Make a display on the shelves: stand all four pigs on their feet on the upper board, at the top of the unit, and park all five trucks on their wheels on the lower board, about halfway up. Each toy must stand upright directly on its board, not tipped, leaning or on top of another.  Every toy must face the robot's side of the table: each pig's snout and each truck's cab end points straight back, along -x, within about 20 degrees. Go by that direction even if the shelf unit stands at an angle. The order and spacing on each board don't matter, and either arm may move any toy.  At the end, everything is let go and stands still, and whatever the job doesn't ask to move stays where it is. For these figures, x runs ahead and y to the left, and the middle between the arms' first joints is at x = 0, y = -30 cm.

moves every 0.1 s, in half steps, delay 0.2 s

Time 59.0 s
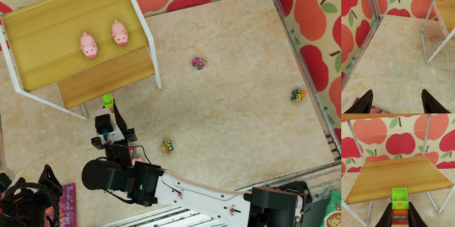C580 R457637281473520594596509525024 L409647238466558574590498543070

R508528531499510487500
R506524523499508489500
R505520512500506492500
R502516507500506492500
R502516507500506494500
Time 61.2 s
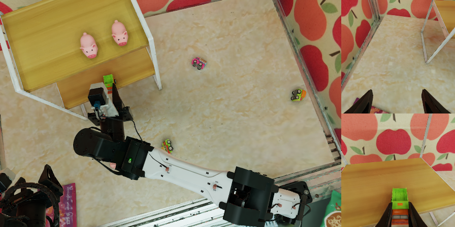C580 R457643300484522596599502516024 L409647238466558574590498543070

R476506518501490502500
R480502513501492502500
R484500512501494502500
R486500506501494502500
R487500502500492500500
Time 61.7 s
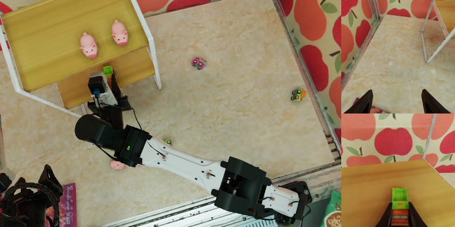C580 R455645305483522596598502517024 L409647238466558574590498543070

R488500499500492500500
R488500499500492500500
R488500499500494500500
R488500499500494500500
R490500499
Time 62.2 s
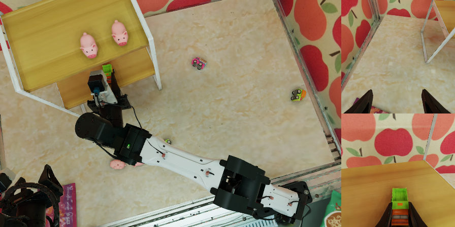C580 R455645305482522596598502518024 L409647238466558574590498543070

R492500498
R494500498
hold
hold
hold
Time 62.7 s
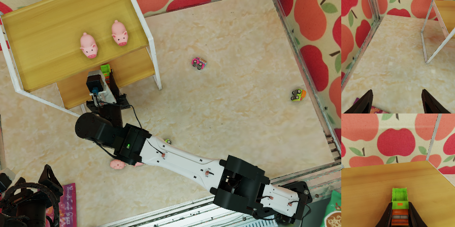C580 R454645305480522595598502520024 L409647238466558574590498543070

hold
hold
R500500500500500500523
R500500500500500500523
R500500500500500500514
hold
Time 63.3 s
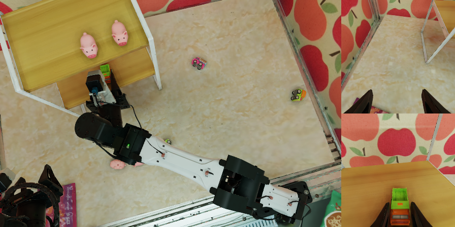C580 R454645305480522595598502520039 L409647238466558574590498543070

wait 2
R502496484499502502500 L534506514502526501500
R504494470 L568510526505550504500
R509494446499502502509 L605526534505574505500
R516494428499502502509 L626534538507588506500
R540488420496500501505 L637536539509596507500
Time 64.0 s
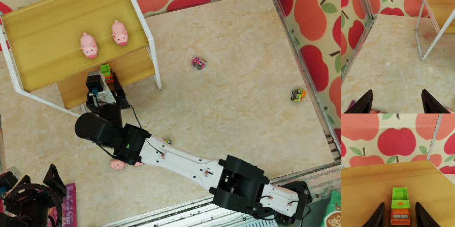C580 R454646304480522595598502520050 L415650240478558578596498528070

R559476423494498498500 L641538538510600507500
R610476450491502495515 L643538537512602508500
R649474474488506492515 L645540533513602506500
R673474485486508492508 L644540529513602506500
R678472495483508495500 L643540522513600504500
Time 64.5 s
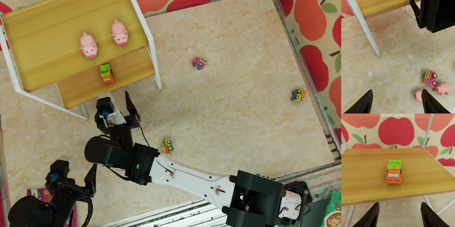C580 R466650291480529593597495522069 L441662246526560576595498469070

R678480495482506497500 L642536520514600502500
R676494490481502495500 L638532521513600499500
R672504487479500494500 L630524531516594496500
R670506486477498493500 L624522531514590494500
R669508484476496495500 L603518525513572491500
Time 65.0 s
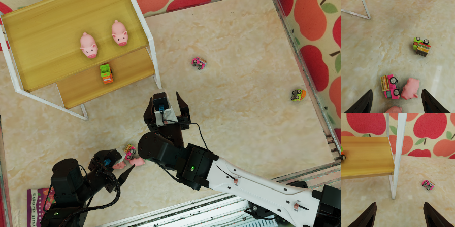C580 R501647291486540591598493518069 L467676249564563544560495420070

R668512481477494493500 L582512517510558493500
R662518478476492495500 L557504506507540491500
R657522476476488495500 L542502499502530492500
R653524473478486498500 L525502493498520493500
R649524472480484498500 L515500490495514495500
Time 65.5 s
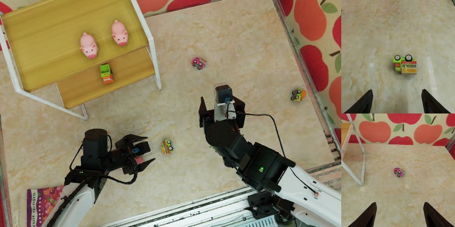C580 R536647291488551585599496516069 L482680255576560524530500405070

R645522473485488502500 L512500489495510495500
R643520474489492503500 L512498489495508495500
R609520475489492501500 L511498491495506495500
R575520478491490502500 L511498491493506494500
R535522479492488500500 L509500492495504495500
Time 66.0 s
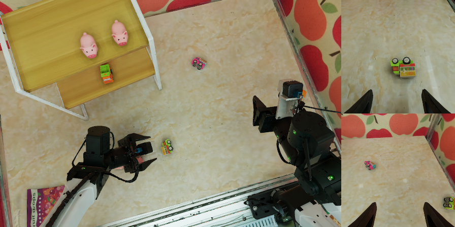C580 R573646290494555583600501507069 L483680255577560521526501403070

R520522481494488500500 L505500495497504497500
R507518481496490501500 L503500497
R500514485498492501500
R494514486498494501500
R496512486
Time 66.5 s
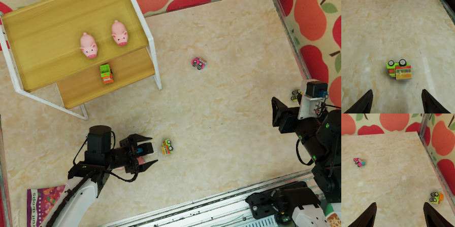C580 R579647289490558581599502510069 L484680254579558518524498403070

R498512487
R498512487
R499510489
R498506493
R499502496
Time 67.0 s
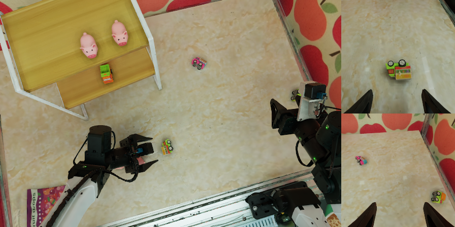C580 R578648288489558581599502512069 L484680254579558518524498403070

hold
hold
hold
hold
hold
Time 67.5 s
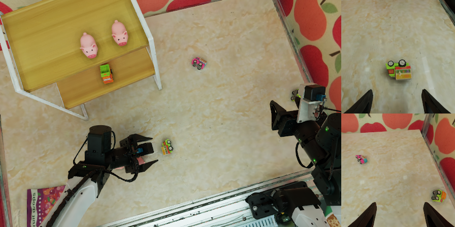C580 R578648287489558580599502512069 L484680254579558518524498403070

L518512511502494499500
L536524521504492499500
L545534519502492499500
L539540515500492500500
L528532512499490502500
L520526512499490502500
L512518508501492502500
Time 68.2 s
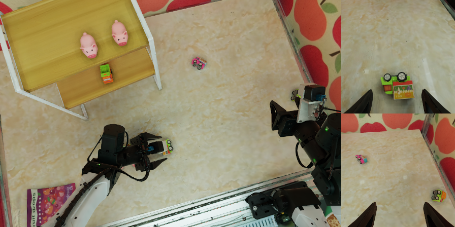C580 R578648287489558580599502512069 L493685255580557517522498403070

L507518506499494502500
L501516504499494502500
L497512503499494502500
L495508503501494502500
L495506503501494502500
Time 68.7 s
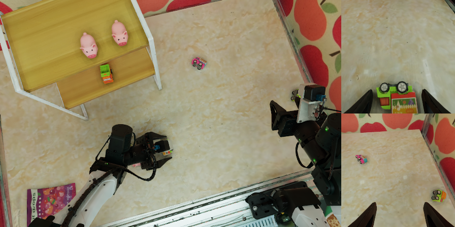C580 R578648287489558580599502512069 L495687256580557517523498403070

L495506503501494502500
L494506500499494502500
L494506498
L496506499
hold
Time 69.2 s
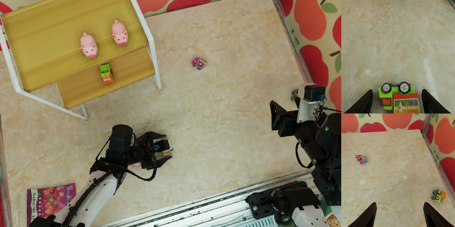C580 R578648287489558580599502512069 L495688256579558519525498403070

hold
hold
hold
hold
L499500498500500500495
